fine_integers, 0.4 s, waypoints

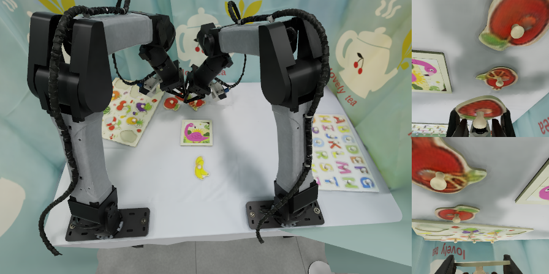R 388 25 77, -4 60 -80, -100 -3 3, 45. L 387 37 91, 1 -40 -92, 100 4 -1, 23. Camera -104 3 580, 54 -6 -84, -6 -100 3
38782,2501,7653,-18870,18419,6549,4525,38672,3685,9082,19529,20400,-4134,2299

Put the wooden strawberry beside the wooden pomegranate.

39377,-1903,7642,-19023,18782,6082,3422,37477,7992,10448,20387,19644,-4366,2438
